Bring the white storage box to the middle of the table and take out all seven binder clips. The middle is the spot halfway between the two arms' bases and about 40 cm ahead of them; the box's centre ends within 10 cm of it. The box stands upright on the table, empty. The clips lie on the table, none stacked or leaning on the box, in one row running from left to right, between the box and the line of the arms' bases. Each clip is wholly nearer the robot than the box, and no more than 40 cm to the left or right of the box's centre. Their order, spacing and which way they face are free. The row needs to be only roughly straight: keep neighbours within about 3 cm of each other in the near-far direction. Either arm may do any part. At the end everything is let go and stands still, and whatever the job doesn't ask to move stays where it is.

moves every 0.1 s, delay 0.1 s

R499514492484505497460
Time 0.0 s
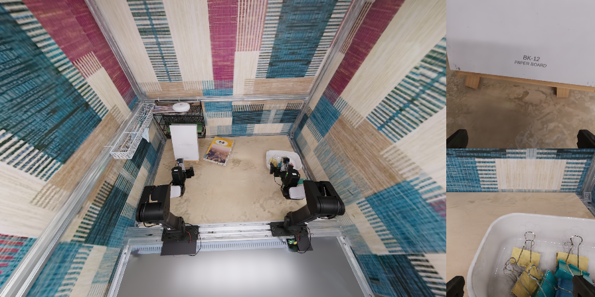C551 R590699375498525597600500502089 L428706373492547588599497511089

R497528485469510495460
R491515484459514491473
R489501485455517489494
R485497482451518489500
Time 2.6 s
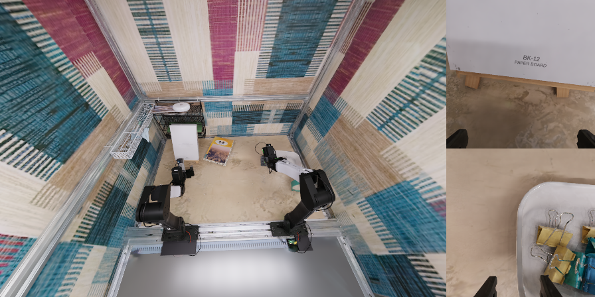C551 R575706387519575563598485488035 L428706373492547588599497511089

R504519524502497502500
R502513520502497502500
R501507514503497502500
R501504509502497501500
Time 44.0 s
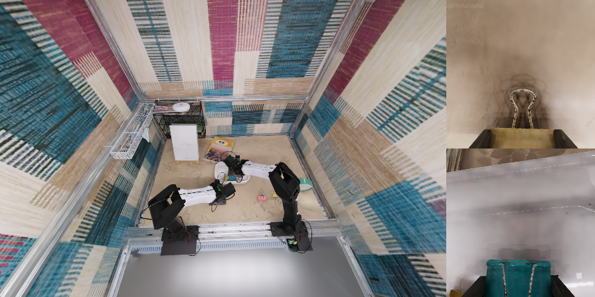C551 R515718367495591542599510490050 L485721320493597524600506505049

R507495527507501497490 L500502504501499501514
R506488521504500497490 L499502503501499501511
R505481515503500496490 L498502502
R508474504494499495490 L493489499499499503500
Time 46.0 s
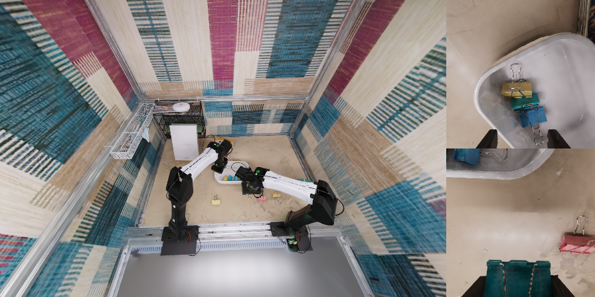C551 R534699325498599515600501505049 L491694359504599510544489589041

R501491503505501501490 L504496498498500497500
R501491502504500501490 L504496498498500497500
R500492502504500501490 L504496498498500497500
R500493501503500501490 L503497498498500497500
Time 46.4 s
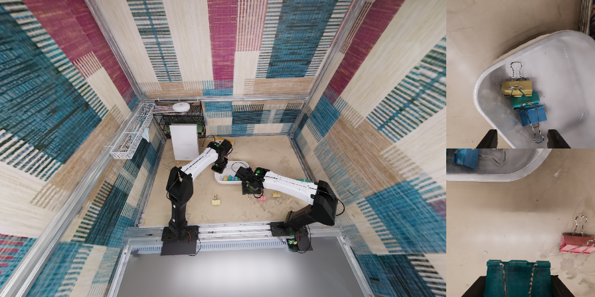C551 R534699326498599517600501503049 L492694359506599509543489589041

R500495501 L501498499
R500497501
R500499500
hold
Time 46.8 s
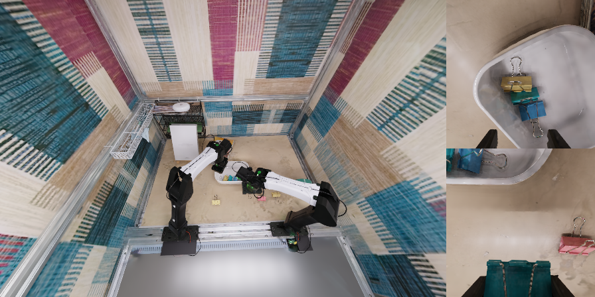C551 R534698326497598519600502503049 L492693359508599508543489590041

hold
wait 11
L499511501497499503500
L497522502493498506500
L497538503492498507500
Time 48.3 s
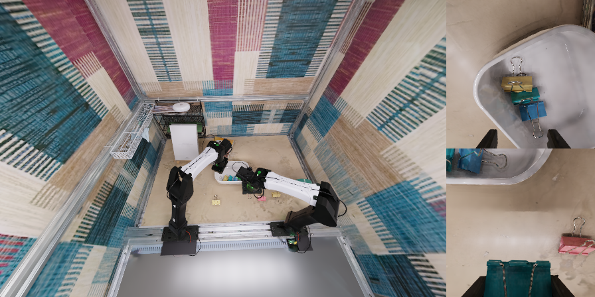C551 R534698326497598519600502503049 L493695359507600506543491590041

L497549502493498506500
L497545501496498504500
L497540501
R496510502501500502490 L498531501
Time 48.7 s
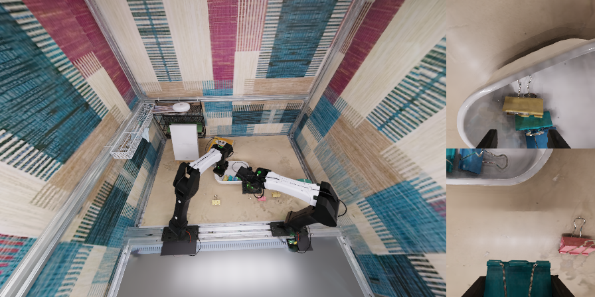C551 R534697326497598520600502503049 L492708359502600498543501590041

R493520503502500504490 L497525500501499501500
R492537504502500505490 L498516500
R493551504501500505490 L498510500
R497552501500500502490 L497507499
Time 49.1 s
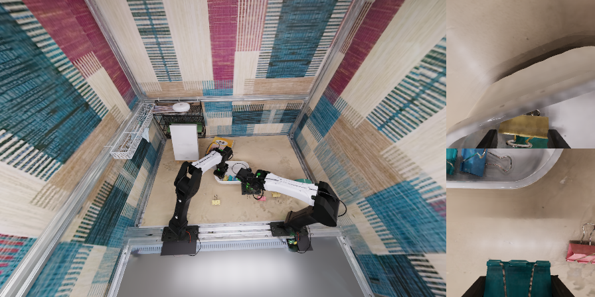C551 R533703327494598521600505503049 L492714359502600498542501591041

R500550500498500500490 L496506498
R502541498497500499490 L496506497
R505534497497500498490 L495505497
R505523496497500498490 L496504497499499502468
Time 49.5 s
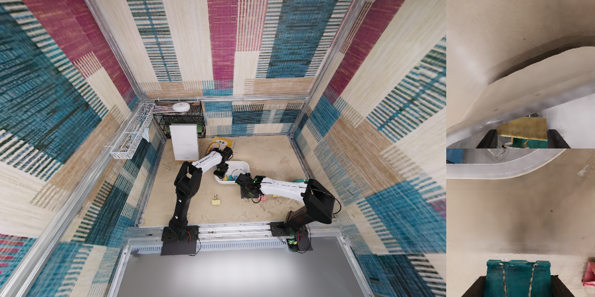C551 R533715326494598521600505504049 L492715360502600499542500591041

R505517497497500498490 L497502498500499501468
R506514496497500498514 L499501500500499501484
R507513496497500497514 L499500500500499501490
R508514495497500497511 L499500500500499501490
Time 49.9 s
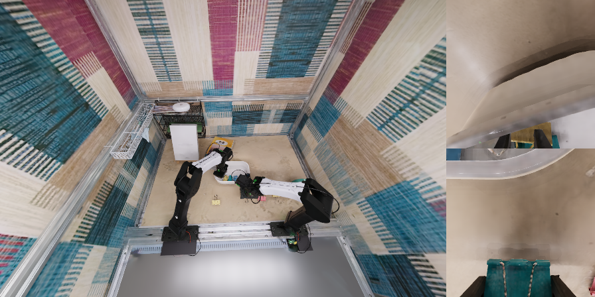C551 R532717326493597521600506504051 L492716359501600498542501591019

R508514495496500497500 L499500500500500501490
R508512495497500497500
R505507497
R502503499
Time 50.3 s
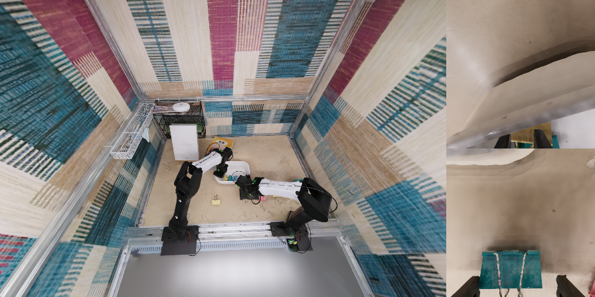C551 R534720325495598519600504503062 L492716359501600498541501591019

hold
R506489496498500497500 L495491500
R512478492496500495500 L491482500499500501490
R511455494495494494500 L485468498497500502490
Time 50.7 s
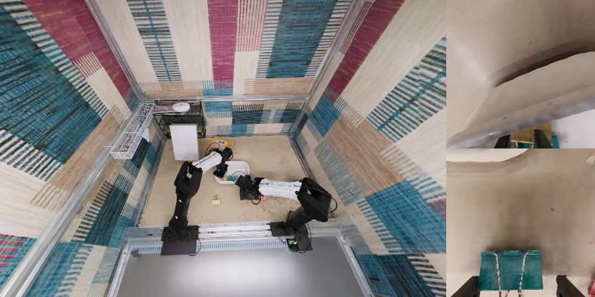C551 R534720325496598519600504503062 L492716359501600498541501591019

R508434498496489495500 L482454496496500502490
R496430513498469500478 L485437492497509501490
R490439521498452501478 L487426485497518500490
R491459526496443500487 L483435473499534499490
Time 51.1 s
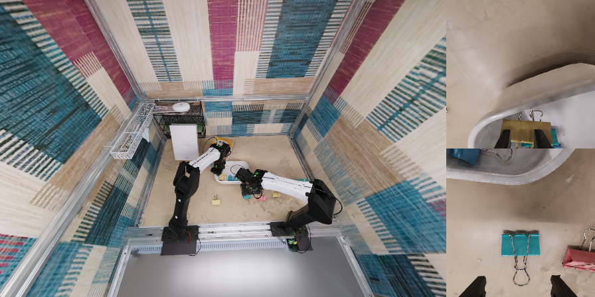C551 R533703328495599516598502517047 L487706360496600495542507590019

R489471527495440498500 L476447464502546498490
R491483525494440497500 L469466453502553500490
R491487523493441497500 L468479451501554502490
R494486521492441498500 L470488455501554502490
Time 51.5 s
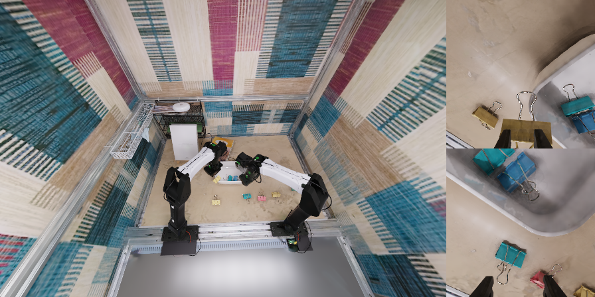C551 R530695340490599508577502564040 L478694348492600495573509568019

R494485520490442498500 L472492459502554501490
R492486524491445499500 L474492459503551500490
R490488527491449499500 L474491459503547499490
R490499521494466500500 L481491468504532498490
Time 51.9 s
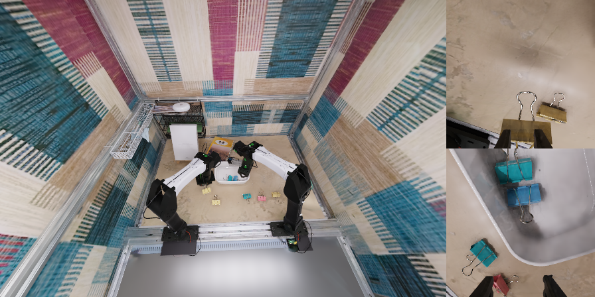C551 R527692352491600497536506593040 L466694332485599496595516526019

R491508514496483501500 L487492477505519497490
R497507500496493501500 L496494490504510497490
R497501497497497501500 L501495496503506497490
R497496497498498502500 L505495501503505496490
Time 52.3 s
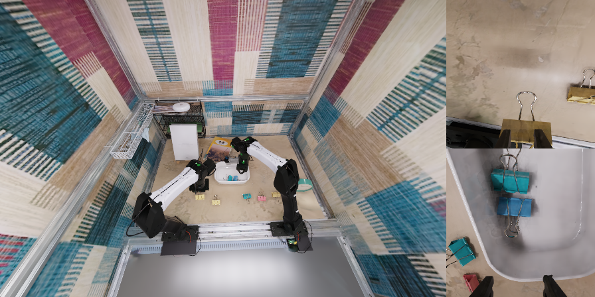C551 R525694358493600493518508598040 L460693324484599500598516508019

R497496497498499502500 L505495501503504496490
R497496498 L505495500503503496490
R497496498 L505495500503503496490
R497496498 L505495500503502496490
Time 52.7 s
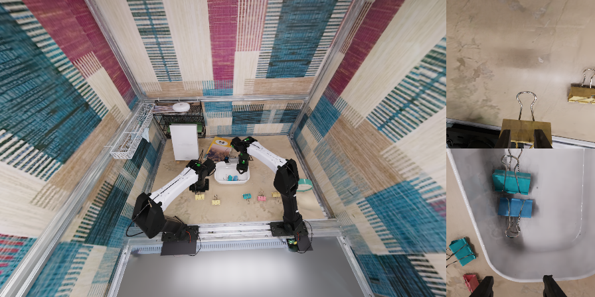C551 R524694358493599493517508598040 L460693324483599501598516507019

R499498497 L504496500502501497490
R500500497 L503499500
L503501499
L502501499
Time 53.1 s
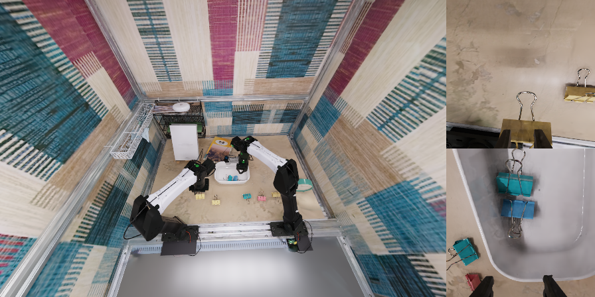C551 R524693358491599492516510598040 L461692325486599504599514505019

L502501499
hold
hold
hold
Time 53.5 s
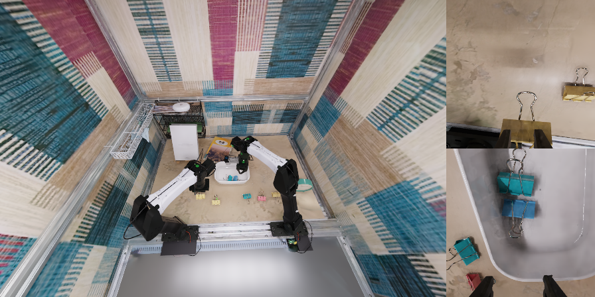C551 R524693358491599491516510598040 L461692325487599504599513505019

hold
hold
R496511502501503501500
R492522504503505502500
R490539505503506502500
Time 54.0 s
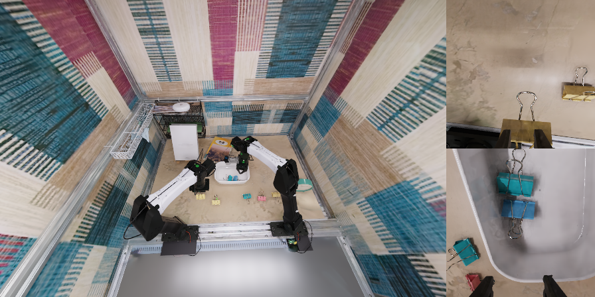C551 R524695358491599491517510598040 L462692324487599504599513505019

R487547506504507503500
R489542503504505502500 L501509503500501499490
R492538499502504501500 L502517505
R493529498 L504531509501501497490
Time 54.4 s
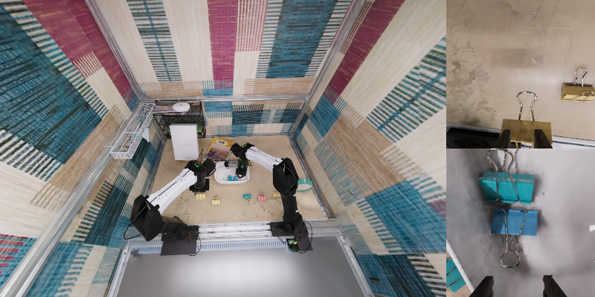C551 R524709357492599491522511597040 L462693325487599504599513505019

R494524498501502500500 L507540513503502495490
R495514499 L507545511503502495490
R495508500 L506545510502501495490
R496504499 L503536507501501497490
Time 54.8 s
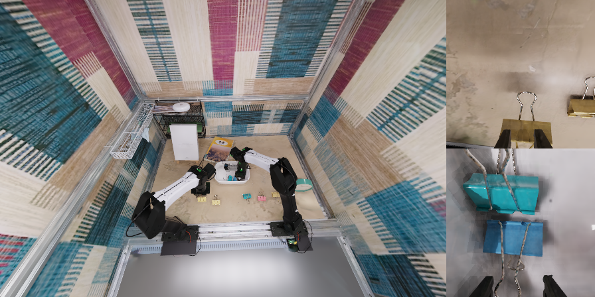C551 R523715356492599490523511597040 L462706324488599503599511503019

R497503499 L501529504500500499490
R497503498 L500521503
R498503497 L500517502
R498502498500500500468 L500511502
